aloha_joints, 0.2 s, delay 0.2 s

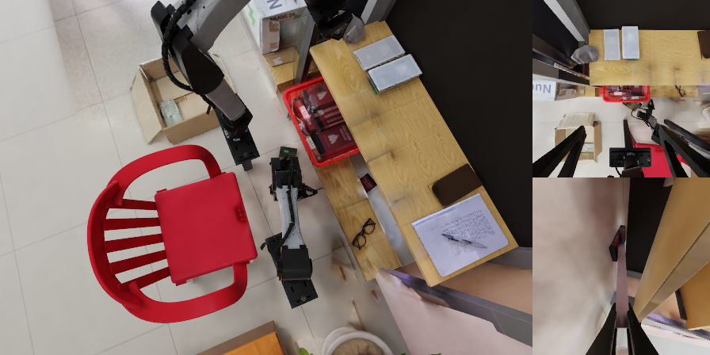R joints 70 204 102 11 74 -6, 243 -30 100, 90 -33 -28, 30 2 95, 12. L joints 13 78 98 -83 6 11, 279 277 766, 47 -1 -88, 0 -100 1, 93. Camera -26 -98 1232, 8 19 -98, 93 -37 0
[0.228, 1.357, 1.718, -1.452, 0.112, 0.192, 1.00, 1.228, 3.553, 1.783, 0.188, 1.295, -0.107, 0.13]

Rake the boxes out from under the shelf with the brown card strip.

[0.228, 1.357, 1.718, -1.452, 0.112, 0.192, 1.00, 1.234, 3.553, 1.782, 0.190, 1.293, -0.101, 0.00]
